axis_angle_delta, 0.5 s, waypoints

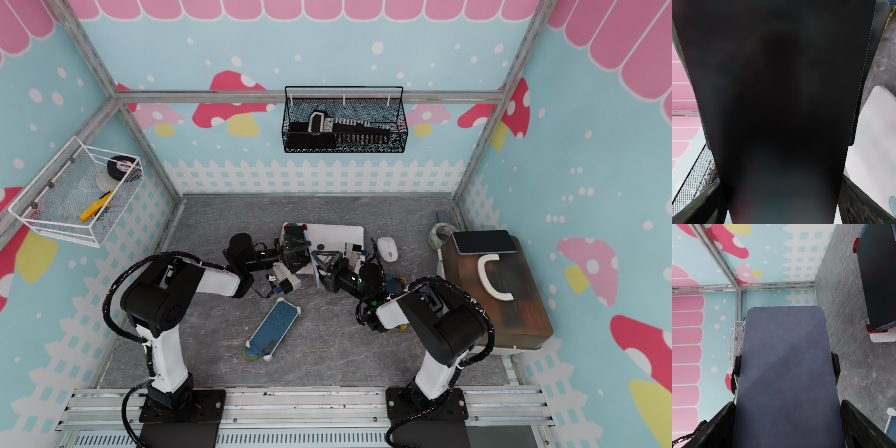R 328 -23 173, 57 82 -3, -3 -1 -100, 75. L 362 2 172, 21 -98 -1, -2 1 -100, 75. Camera -115 -71 896, 63 -1 -78, -1 -100 1

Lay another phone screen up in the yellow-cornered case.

right position: -0.1 -0.1 -0.1; rotation: -0.44 0.76 0.48 0.2; gripper: 10.0
left position: 0.0 0.0 0.1; gripper: 6.5
